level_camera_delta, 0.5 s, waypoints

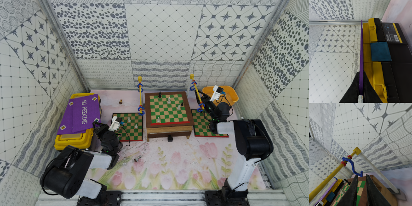R 256 642 605, -49 -17 85, 56 69 46, 17. L -303 688 412, -73 1 69, 0 100 -1, 5. Camera 879, 1 78 63, 100 -1 0

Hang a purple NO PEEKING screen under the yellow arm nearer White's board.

R514511464537458445501 L536460498506511466495
